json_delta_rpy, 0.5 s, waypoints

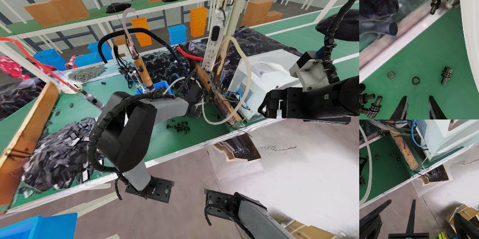R 270 -224 302, 46 -1 -89, 1 -100 2, 93. L 415 27 39, 48 -10 -87, -21 -98 0, 28. Camera 56 1 550, 50 17 -85, 19 -98 -8

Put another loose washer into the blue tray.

{"right": {"position": {"x": -0.1, "y": 0.0, "z": 0.0}}, "left": {"position": {"x": 23.4, "y": -2.9, "z": 3.6}, "rotation": {"roll": -1.3, "pitch": -3.5, "yaw": 0.1}, "grip": 0.31}}
